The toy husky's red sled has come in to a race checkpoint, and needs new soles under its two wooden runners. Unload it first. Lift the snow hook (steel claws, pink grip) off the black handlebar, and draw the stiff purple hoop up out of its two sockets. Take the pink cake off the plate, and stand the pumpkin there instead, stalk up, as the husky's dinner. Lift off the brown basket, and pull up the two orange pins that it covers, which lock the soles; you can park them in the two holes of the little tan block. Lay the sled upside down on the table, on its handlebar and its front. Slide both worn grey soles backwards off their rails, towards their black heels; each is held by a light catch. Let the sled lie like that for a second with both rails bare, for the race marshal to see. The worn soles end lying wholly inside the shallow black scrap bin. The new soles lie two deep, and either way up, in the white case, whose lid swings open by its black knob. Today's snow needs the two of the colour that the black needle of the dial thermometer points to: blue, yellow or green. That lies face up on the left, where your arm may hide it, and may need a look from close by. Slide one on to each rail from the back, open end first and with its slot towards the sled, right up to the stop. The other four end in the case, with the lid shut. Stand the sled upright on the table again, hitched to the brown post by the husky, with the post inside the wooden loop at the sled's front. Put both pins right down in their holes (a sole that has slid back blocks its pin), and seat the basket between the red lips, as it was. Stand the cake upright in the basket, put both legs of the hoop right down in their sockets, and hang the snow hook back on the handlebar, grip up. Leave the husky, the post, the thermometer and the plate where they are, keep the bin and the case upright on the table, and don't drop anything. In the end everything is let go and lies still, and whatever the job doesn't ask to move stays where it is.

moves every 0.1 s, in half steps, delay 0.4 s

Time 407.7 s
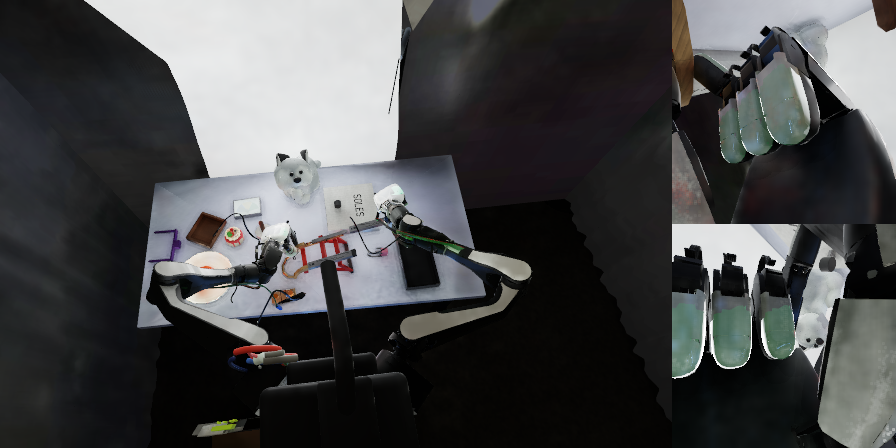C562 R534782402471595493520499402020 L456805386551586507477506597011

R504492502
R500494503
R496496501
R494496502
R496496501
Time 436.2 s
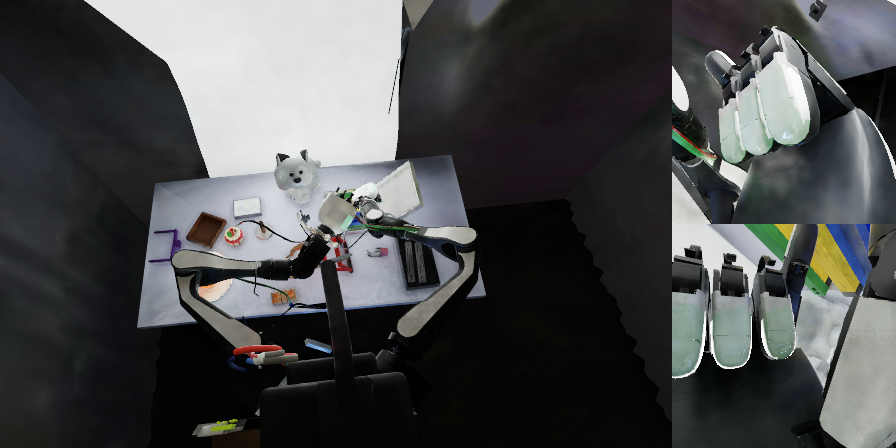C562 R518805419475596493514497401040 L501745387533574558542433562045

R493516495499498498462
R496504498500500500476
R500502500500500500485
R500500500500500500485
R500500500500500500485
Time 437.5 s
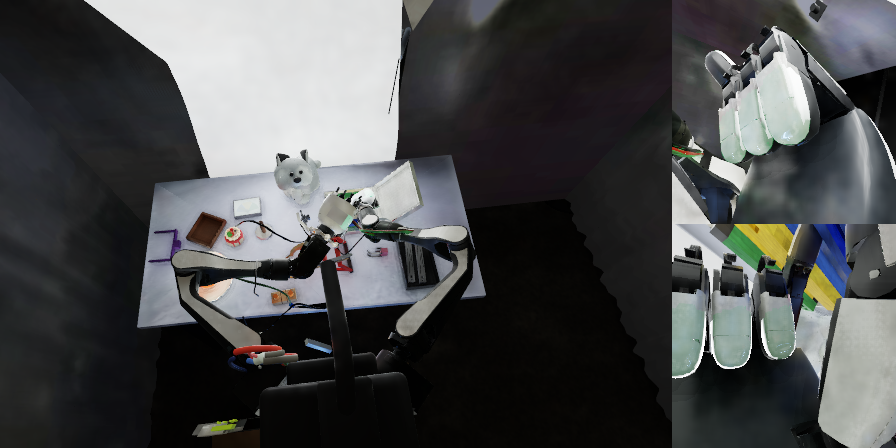C562 R516811418476597491514494401020 L501745387533574558542433562045

R525410435457524526490
R525412435456524525490
R525414435456524525490
R524414433456522525490
R526414433455522523490 L500540500
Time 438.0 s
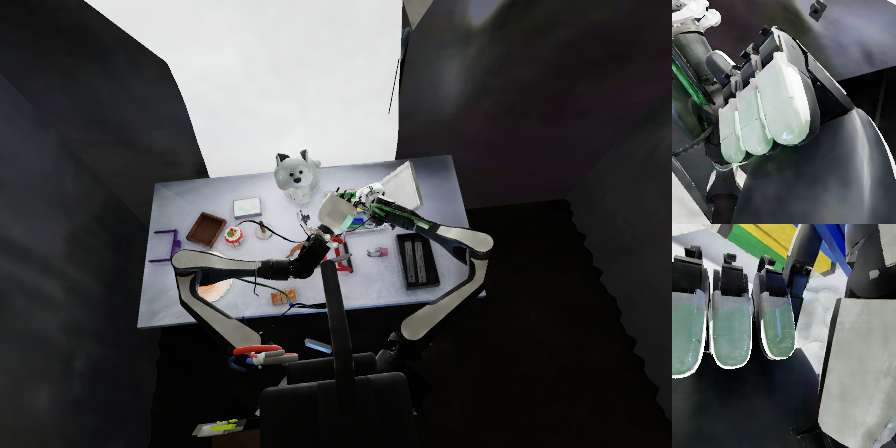C562 R518794407464589471507472404020 L501745387533574558542433562045

R526416433455522523490 L500580500
R517450461473514514490 L497572500
R510480487491506505490 L499534498
R504498502
L501496502
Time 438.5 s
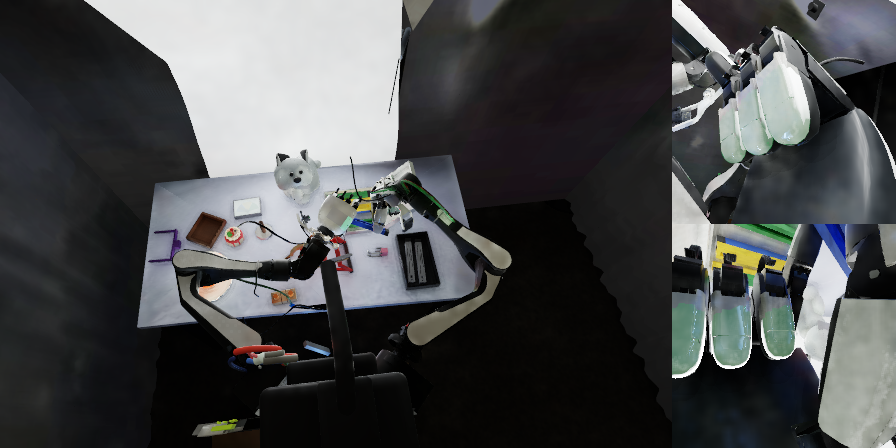C562 R523774390443565449501439421020 L501745388534573560541432560045

L502498499
L500498500
hold
L508508507
L511516511
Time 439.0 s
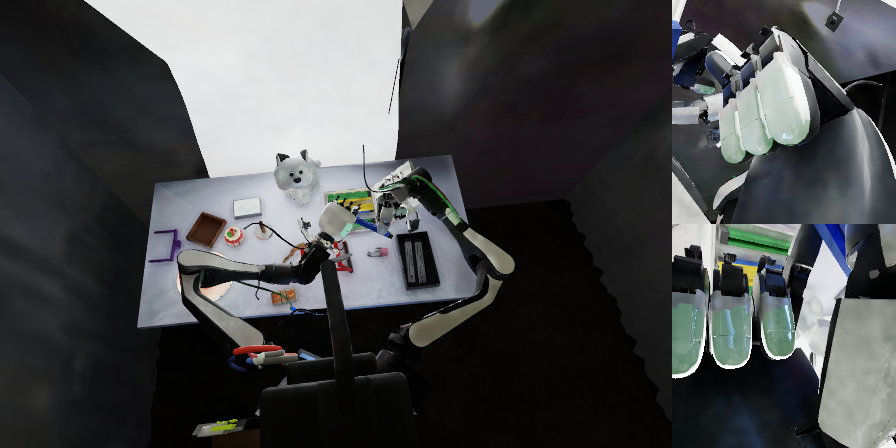C562 R525767385436555446500430429020 L501755387533575558542434562045

L513520513
L508514507
L507510505
L506510508
L506512508498500501500
L506512508
L509512508
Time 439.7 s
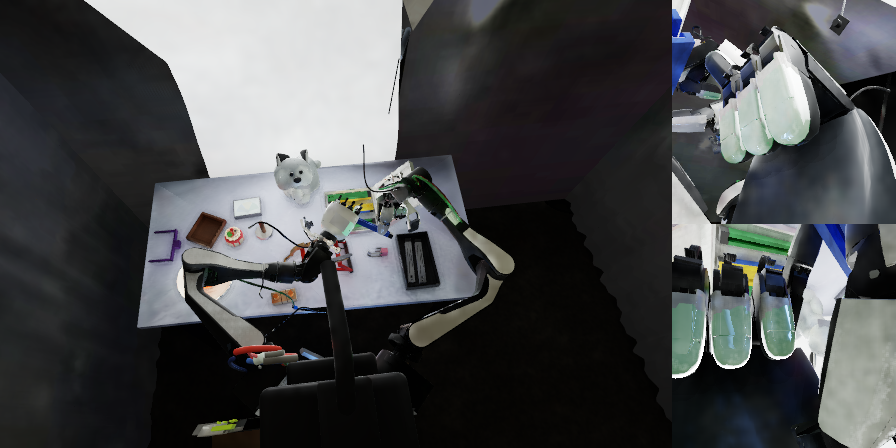C562 R525767385436555446500430429020 L503758390533575558542433562045

L508510507
L506506501500500500460
L504502499499500498460
L502500499499500498471
L500498500500500500492
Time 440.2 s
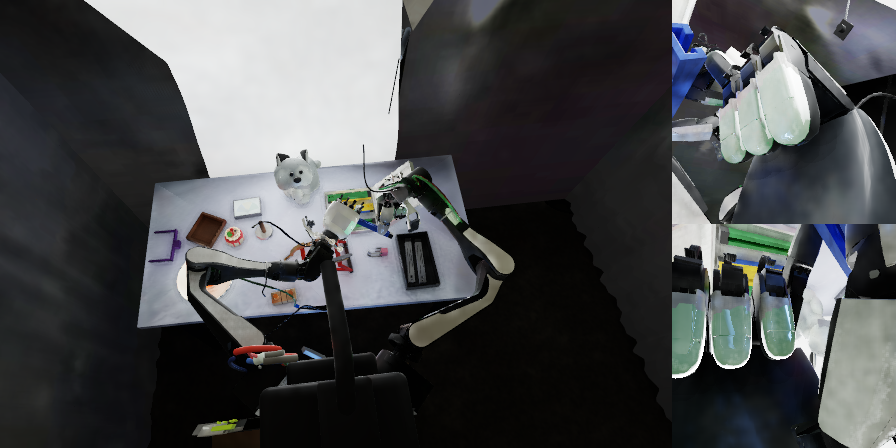C562 R525767385436555446500430429020 L504761392532575558542434562045

L502498499500500500492
L502498499500500500492
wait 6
R499500498500500500537
R499500498500500500537
R500500500500500500528
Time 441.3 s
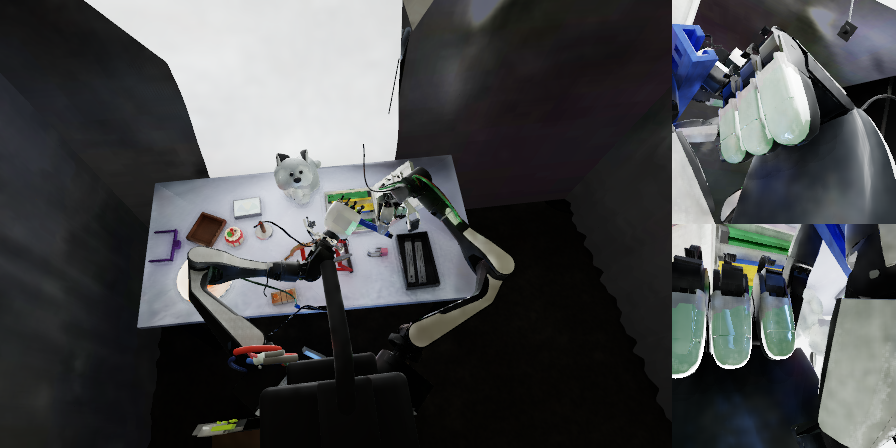C562 R525767385436555446500430429020 L504762392532575557542434563013

R501500502500500500516
R501500502500500500510
R500500500500500500507
R500500500500500500506
R500500500500500500505
hold
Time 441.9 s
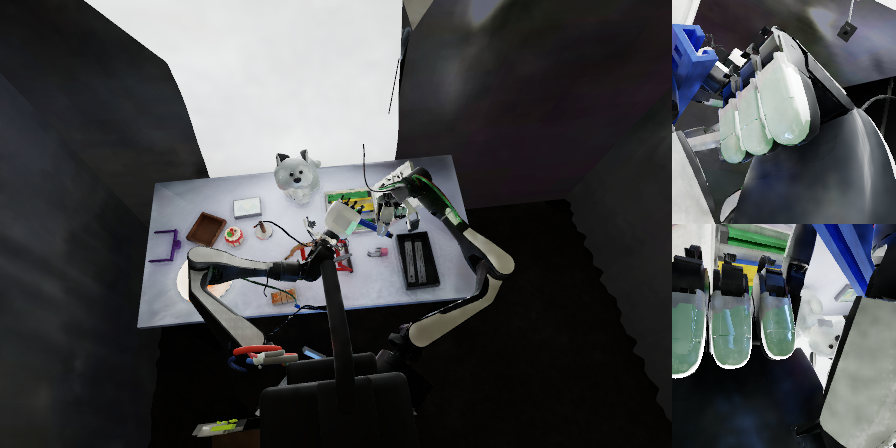C562 R525767385436555446500430429043 L504762392532575557542434563013

R529474523
R556448548
R544454547508502501500
R522472528516502500500
R506484508517496499500 L490500503484522492492
R505486506520496499500 L478498507466544486492
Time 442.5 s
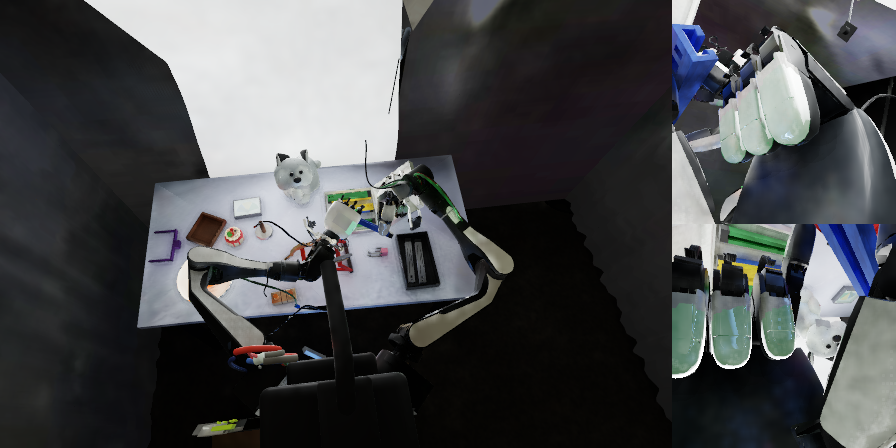C562 R528764387438555444502430429046 L504762392532575557542434563013

R508486507522496498500 L449496525453540496492
R509486505522496498500 L425500544448526505492
R508486507520496499500 L439498538440514504492
R508486507520496499500 L446502535436506510492
R507488505522496498500 L465498520431496506492
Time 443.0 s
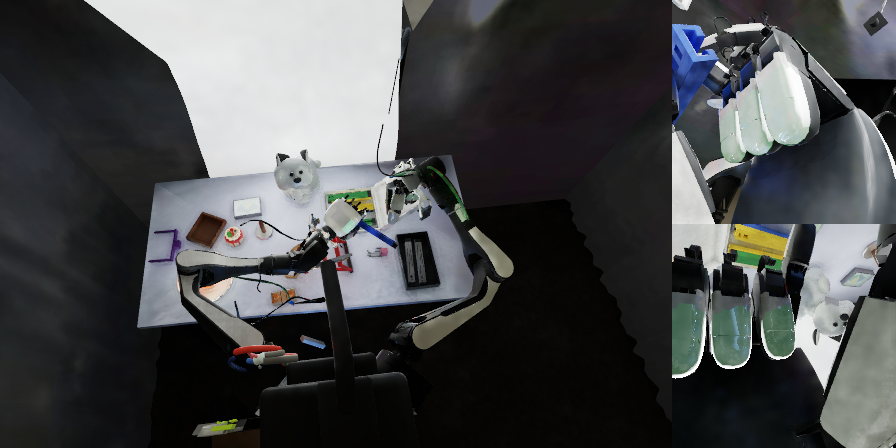C562 R533758393439562451502439421046 L507761388551580532551442563013

R504488505522494498500 L474496515432490508492
R504490505520494499500 L473504521434480516492
R504490505520496499500 L476504519437474517492
R499488506537508491505 L483500514439468513492
R494484505554518485505 L486500508439464513492
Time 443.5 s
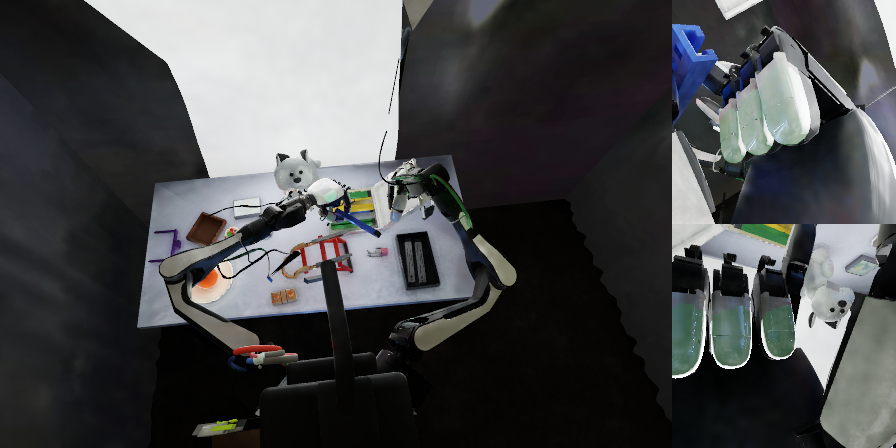C562 R534755394442571460504454412046 L497760393553583481557482580013

R484484500568516479505 L486502508443460515492
R478488495571512477505 L486500508447458517492
R475492491571504477506 L487500506452454517492
R474492490571498477506 L488500504454450516492
R473492491568486479507 L493500501473472511492
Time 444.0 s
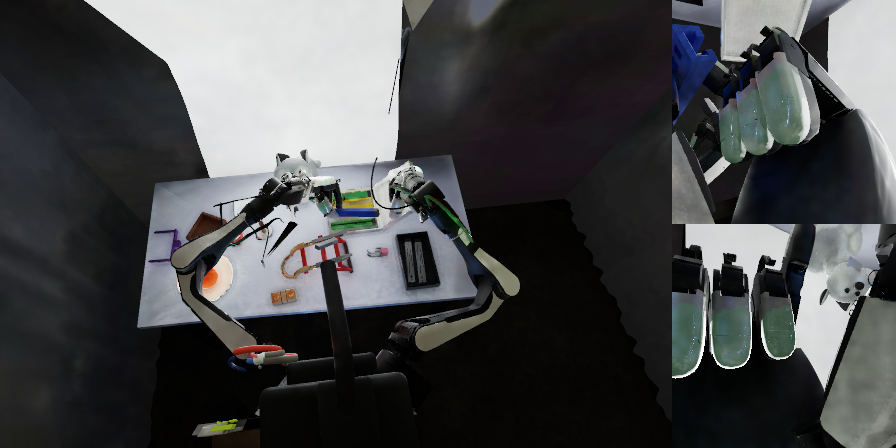C562 R533751397445583489495483402047 L492761395556568452533535588013

R473492491564476478506 L497500500489492506492
R474494493554466475507 L503498500
R476494496550460473506
R479494499545450470505
R480492501541444465505
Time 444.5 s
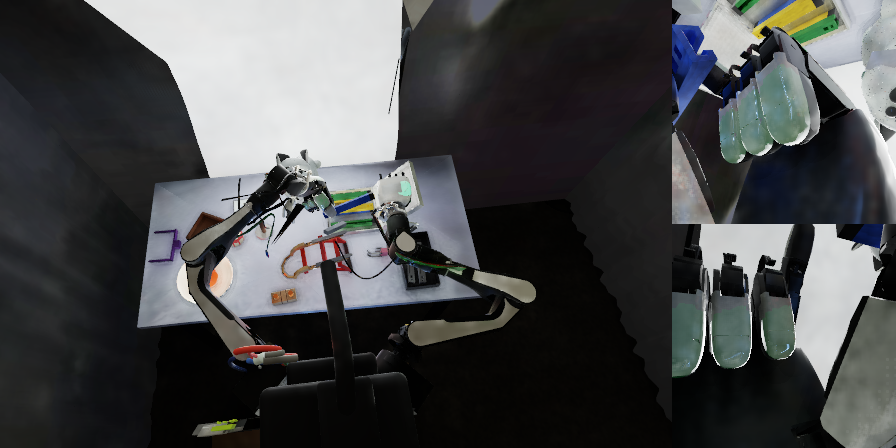C562 R527747398454580538492539408049 L489761396566557451499565576013

R495498504526464469500
R513504507514488479500
R514502504504500492500
R507500502
R504498502
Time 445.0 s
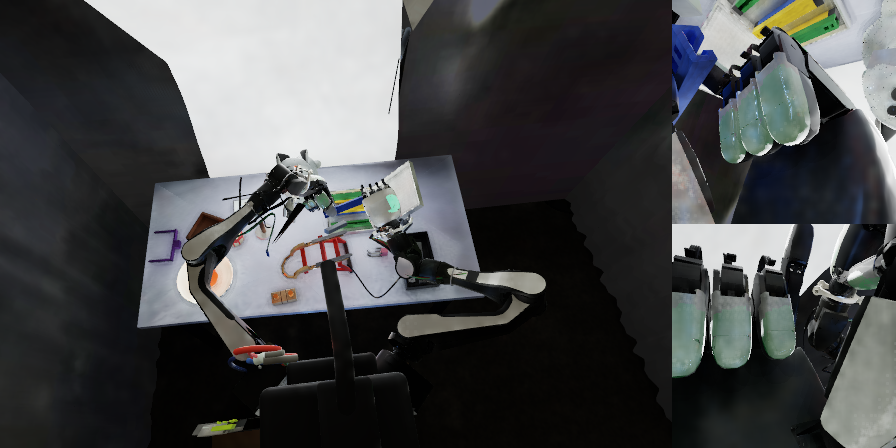C562 R516744396446568549529570435052 L489761397565558451499565576013

hold
hold
R493512511
R485524520
R475532520
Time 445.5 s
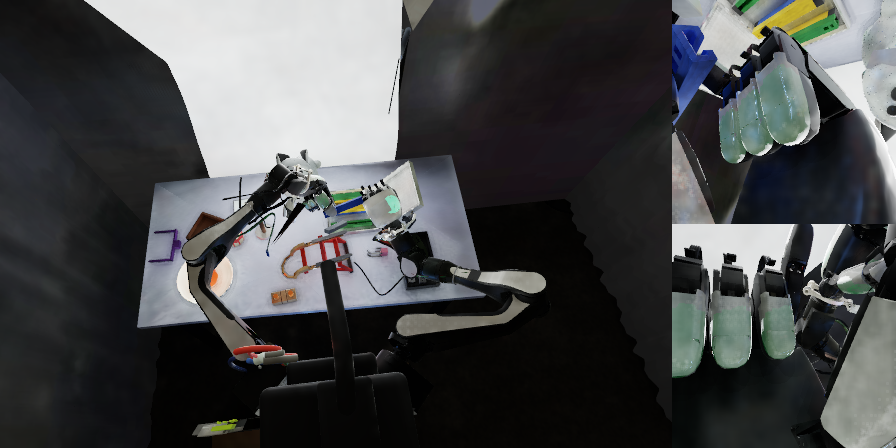C562 R518744397449570550538571440052 L489761397565557451499565576013

R472530517
R474526513
R485516507
R489514506
R491512507
R489512509
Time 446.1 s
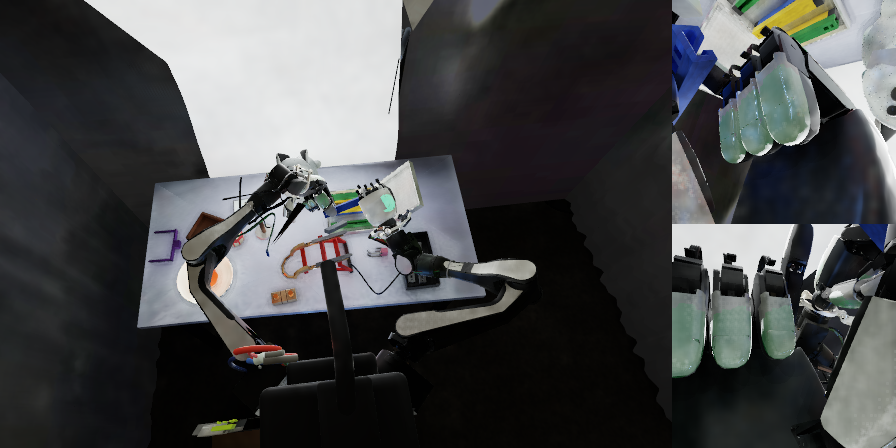C562 R515749401450570551538571441052 L489761397566557451499565576013

R488512507
R488514507
R491512507
R494508505498498501460
R496504501498500501460
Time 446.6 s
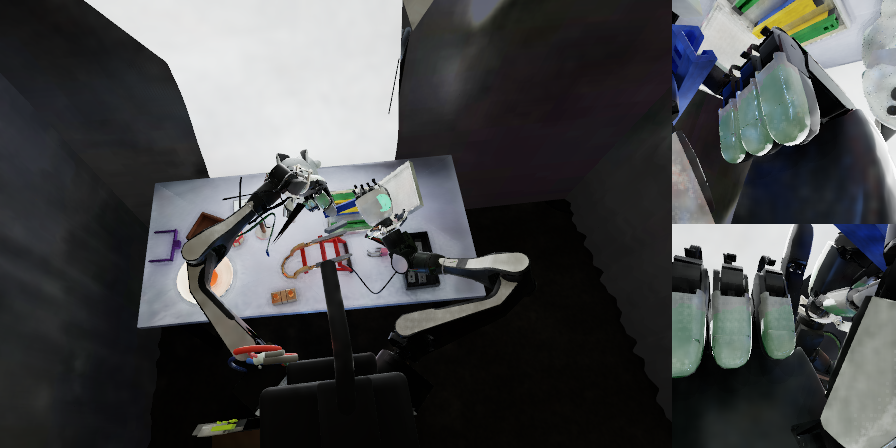C562 R513751402450570551538571441052 L489761397566557451499565576013

R500502500500500500460
R497500500500500500475
R499500498500500500484
R499500498500500500485
R499500498500500500485
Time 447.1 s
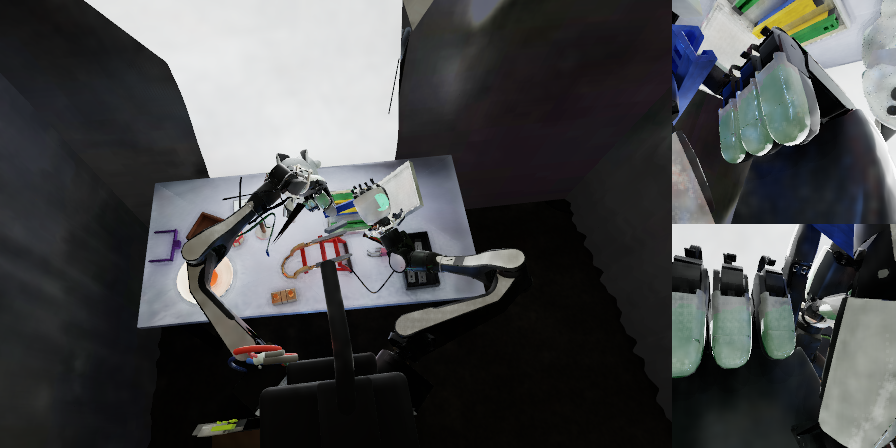C562 R512753404450570551538570440024 L489761397565557451499566575013

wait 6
L500500500500500500537
L500500500500500500537
L500500500500500500528
L499502498501500502516
L500502500501500502510
L500500500500502500507
L502500499500502500506
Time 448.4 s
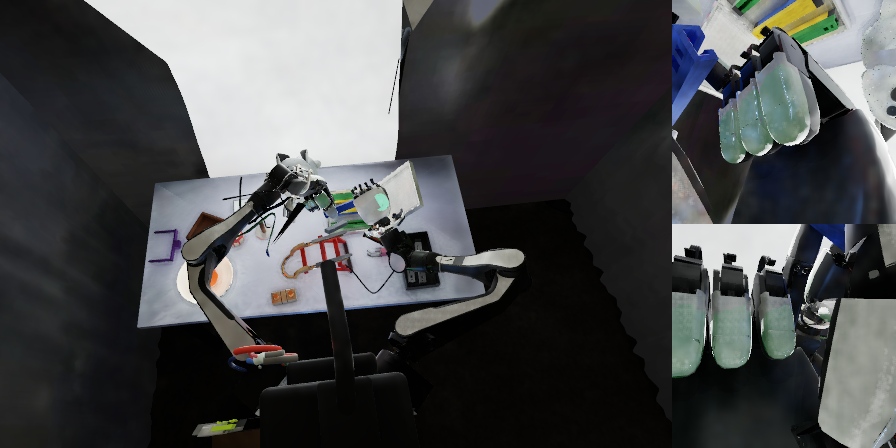C562 R512753404450570551538570440020 L489761397565557451499566575030

L500500497500500500505
hold
hold
L474482515
L449462532503502500500
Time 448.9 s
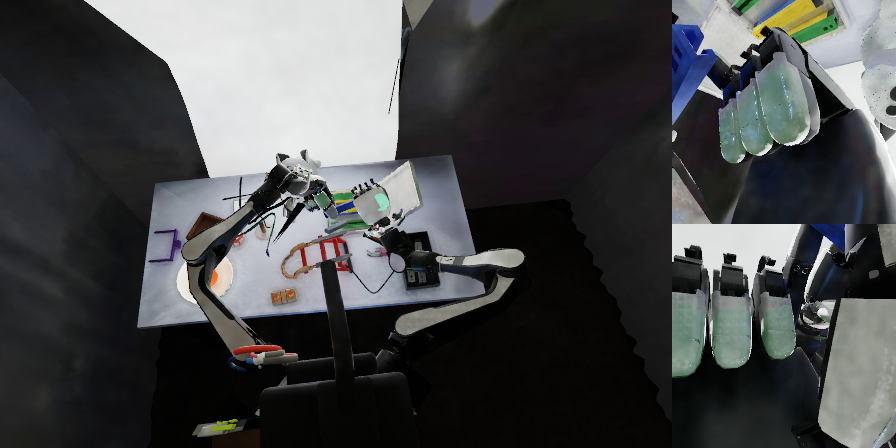C562 R512753404450570551538570440020 L489761397565558451499566575039

L442486513521508504512
L445524482537516509512
R535526480476508496490 L447558443547526514520
R569552458455514492490 L447570427551530516517
R596562447446520489490 L444570422554530513523
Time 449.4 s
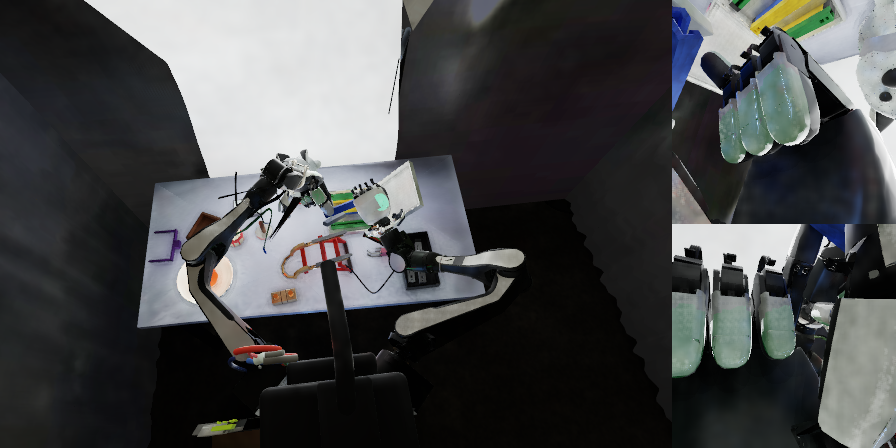C562 R512753404450570551538570440020 L484757399564560451501562578040

R606556447446522487490 L441570422554530513519
R606556447446524487490 L441570422552532515515
R600554446447524491490 L441570419551532516510
R592556445444524493490 L460546443529520510507
R586558447442524495490 L476524463512512509506
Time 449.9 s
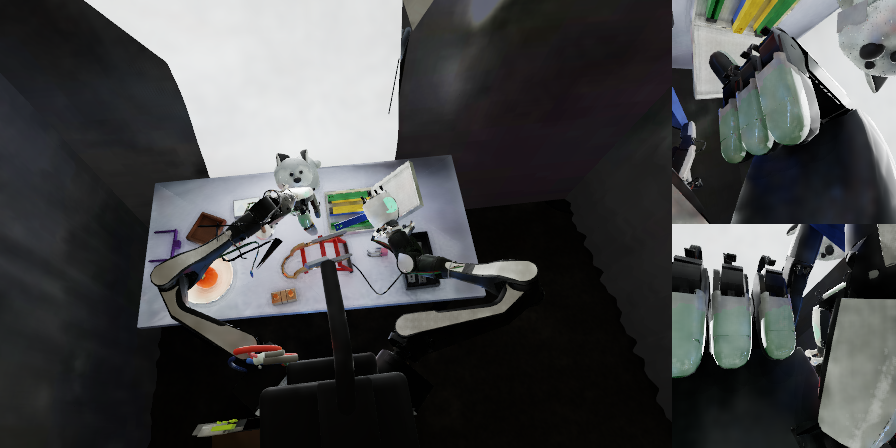C562 R523764396458585531536547419020 L473770389546584471514525596060

R531542462463516501490 L488508484504504505505
R485532471479510506490 L499502496500500500505
R473516485492504503490 L500502497
R479508493
R490502497
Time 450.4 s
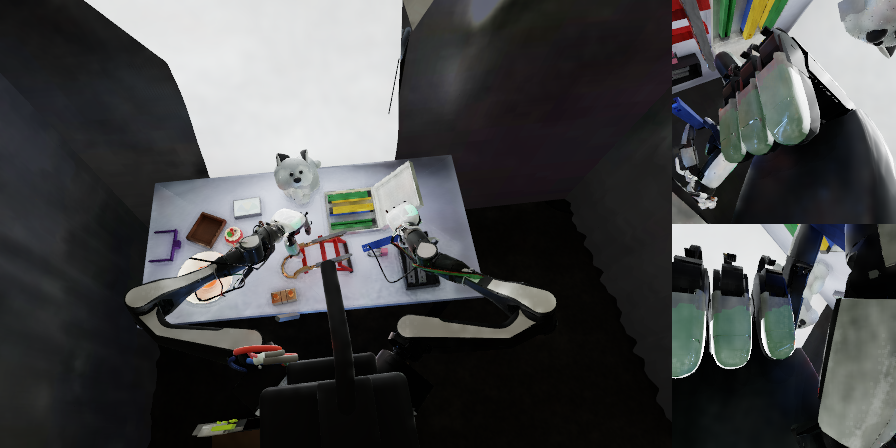C562 R543777385472596501526508404020 L464780379536593489528500596068

hold
hold
hold
hold
hold
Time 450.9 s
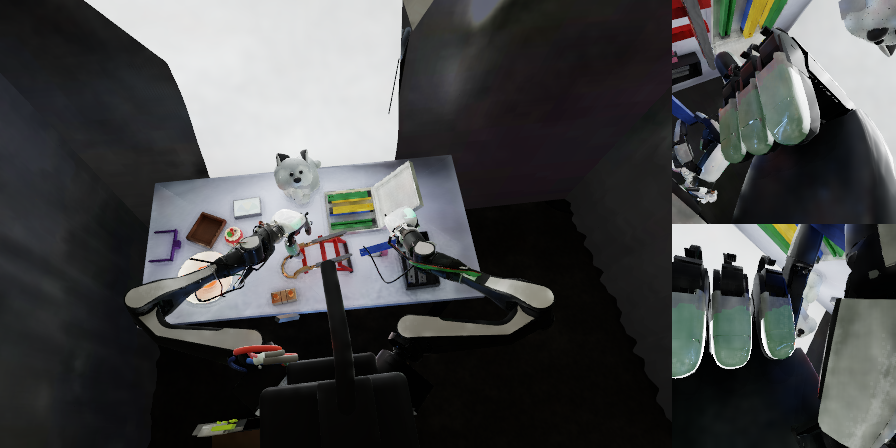C562 R541781381470595494521500402020 L464780378536593489528500596069

R494500499
R489500499
R485502497
R482502496
R482502496
R485502497
R490502497
R494500499
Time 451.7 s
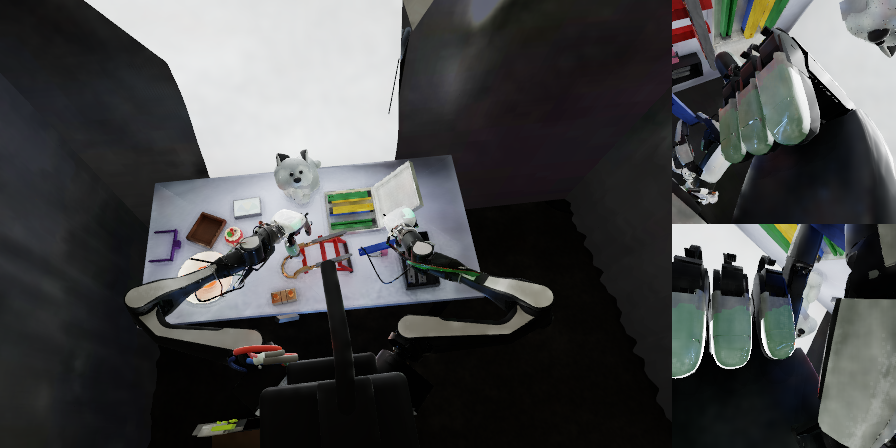C562 R540781381470595494520500402020 L464780378536593489528500596069

hold
hold
hold
hold
R490504497
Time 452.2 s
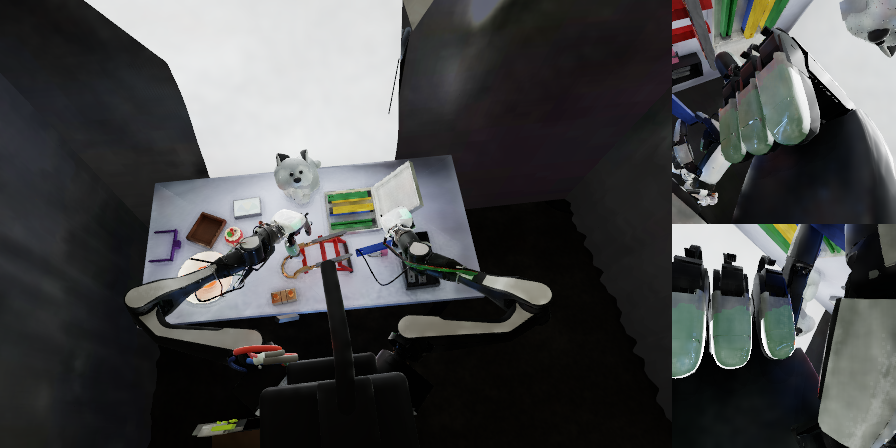C562 R538781381470595494520500402020 L464780378536593489528500596069

R482506496
R477508493
R477508493
R481506495
R483506495
R483506495
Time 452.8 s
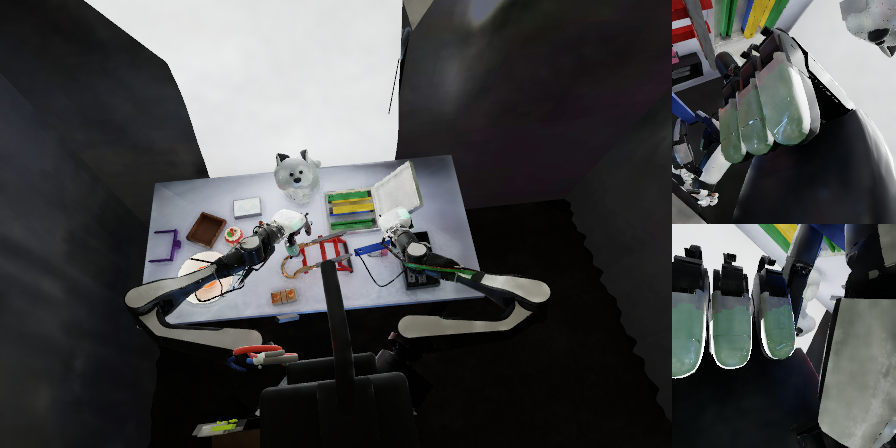C562 R536781381470595494520500402020 L464780378536593489528500596069

R482506494
R486504496
R492502496
hold
hold
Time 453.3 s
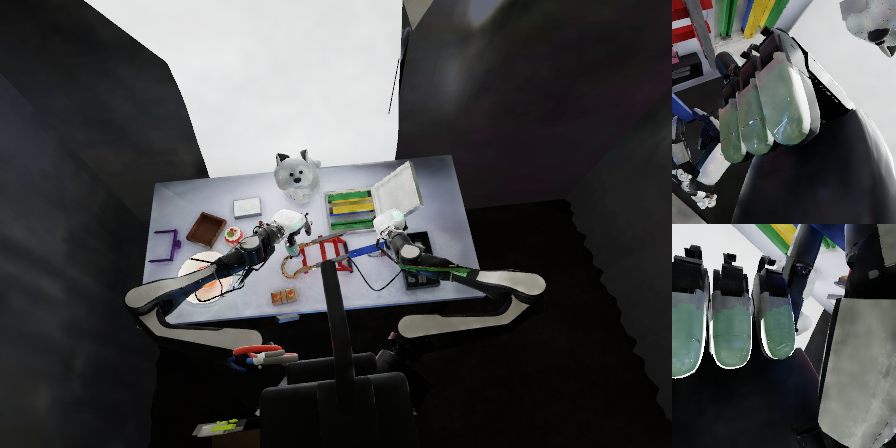C562 R532783380470595494520500402020 L464780378536593489528500596069

hold
L479528512498478494487
L459558522496454488487
L435582528492444493476
L434584529492444493481
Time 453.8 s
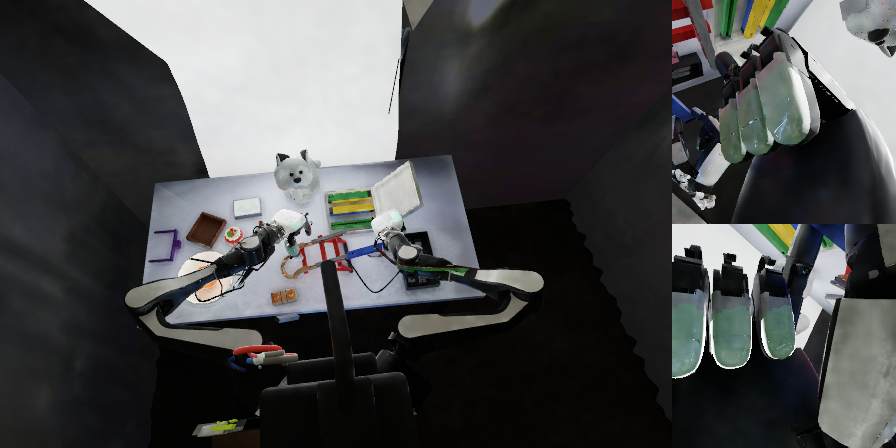C562 R531783380470595494520500402020 L464780378536593489528500596069

L454578526495454494488
L469572522496464495500
L500562513498482497500
L519556505
L521534501498500501460
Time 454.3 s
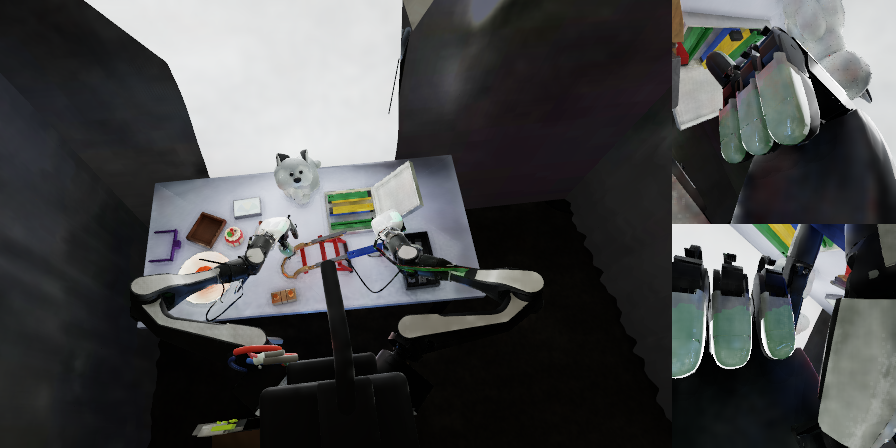C562 R531783380470595494520500402020 L455793383549587501491504600046

L513516500498502501460
L506504501500500500472
L498500504500498500494
L498498504502498499494
L497498505503498500495
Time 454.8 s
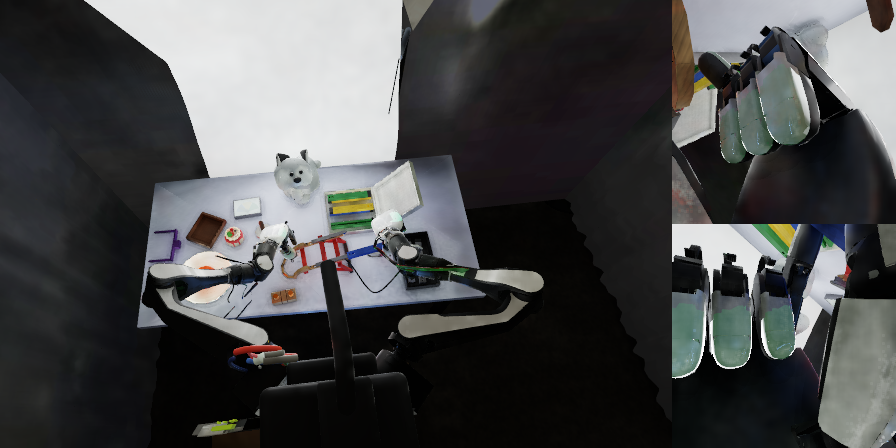C562 R531783380470595494520500402020 L455805385550587505480506598021

R490500497502498499490 L497500505
R481498492503496498490 L498498504
R469500489503494498490 L497498505
R463504489500494497490 L497498505
R454510488 L497500505
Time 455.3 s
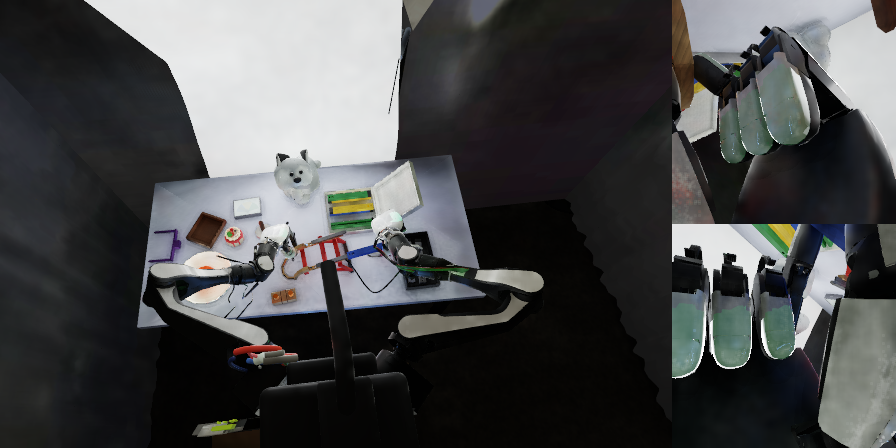C562 R531783379470595494520500402020 L455805385550586505480506598011

R449512487 L497500502
R463510489 L495498504
R478504492 L497498505
R491502495 L498498504
R495502497 L498498504
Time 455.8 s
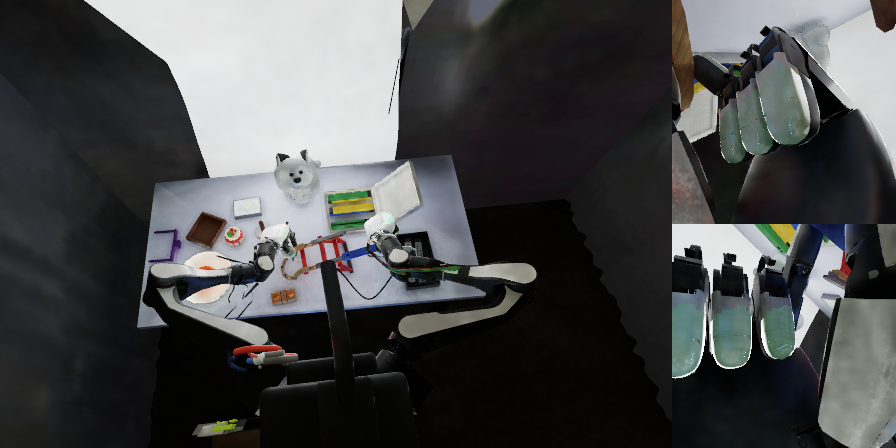C562 R526783378473596496521502402020 L455805385550587505480505598011

R495502497 L497498505
R495500497 L497498505
R495500497 L498500504
R495500497 L498498504
R496500498 L495498504
R496500498 L497498505
R495502497 L497500505
R495502497 L498500504
R496500498 L497498502
R472508494 L497498505
R449518490501500502490 L497498505
R430522486 L498498504
R424524484500496503490
R421524484498496504490
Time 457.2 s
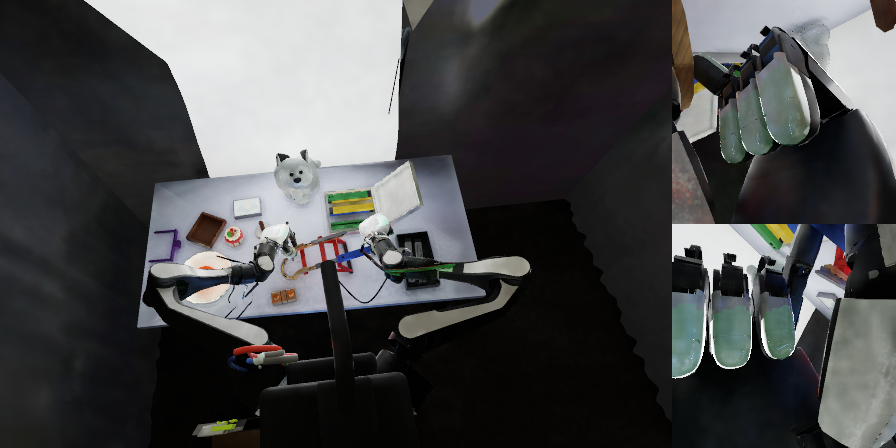C562 R522784377473596495522501402020 L455805385550587506480505598011

R429522485
R447516488
R456514489
R463512491
R465510492
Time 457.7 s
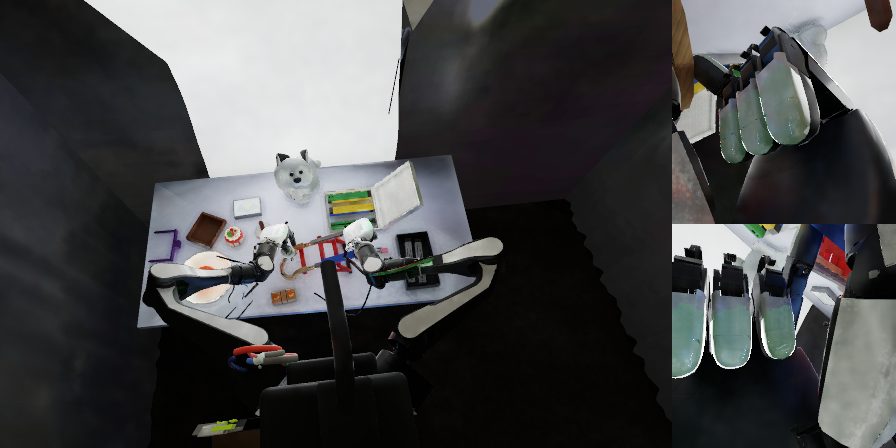C562 R509788375471596497521503402020 L454805385549587506479504598011

R474508493
R481508495
R483508495
R481508495
R481506495
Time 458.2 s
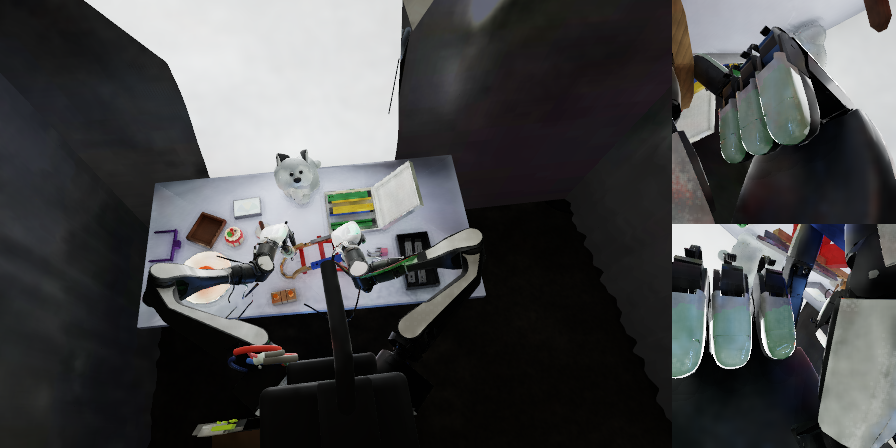C562 R500790373471596496522503402020 L454805385549587507479505598011

R481508495
R486506496
R489504496
R493504495
R493504495
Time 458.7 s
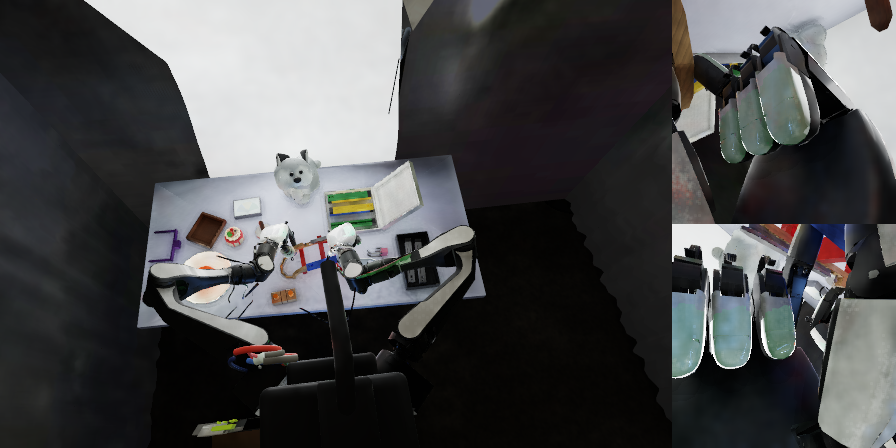C562 R497791373471596497522503402020 L454805385549587507479504598011

R493504495
R493504495
R493504495
R493506495
R493504495
R493504495
R493504495
R493504495
R496504495
R496504495
R496504495
R496504495
R496504495
R496504495
R496502495
R496502495
R498502497
R498502497
R498502497
R498502497
R498502497
R498502497
hold
R498502497
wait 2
R499502498498500501529 L500500500499502498538
R499502498498500501529 L500500500499502498538
R499502498498500501522 L500502500498502501529
R511494511506504495513 L490506500499498506517
R516490518508506494509 L490504500501498504510
